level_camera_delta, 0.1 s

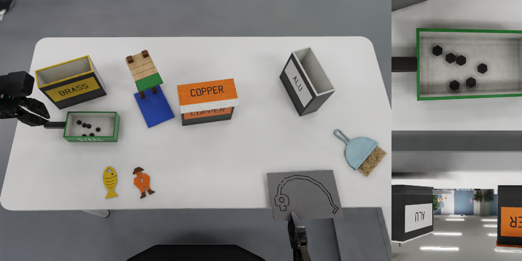R 276 828 74, -6 0 100, 0 -100 0, 4. L -423 760 335, 28 96 5, -1 5 -100, 6. Camera 848, 1 93 37, 100 -1 0

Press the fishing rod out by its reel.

R495474512500498501496 L557505490496505493494
